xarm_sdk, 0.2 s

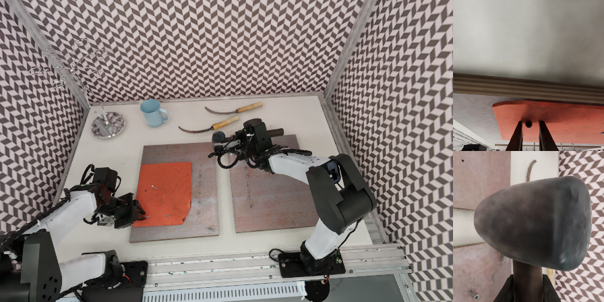R 421 -91 122, 70 43 -58, 61 7 79, 24. L 179 243 34, 6 -39 -92, 99 16 0, 16. Camera -97 -43 847, 54 -2 -84, -5 -100 -1
right.set_servo_cartesian([421.0, -91.5, 121.8, 126.1, -12.3, 112.6])
right.set_gripper_position(218)
left.set_servo_cartesian([178.8, 243.3, 34.0, -179.8, 23.3, 99.0])
left.set_gripper_position(141)

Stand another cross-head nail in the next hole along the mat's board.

right.set_servo_cartesian([420.9, -91.5, 121.7, 126.0, -12.2, 112.6])
right.set_gripper_position(0)
left.set_servo_cartesian([176.1, 245.6, 32.9, -179.1, 22.5, 99.6])
left.set_gripper_position(139)
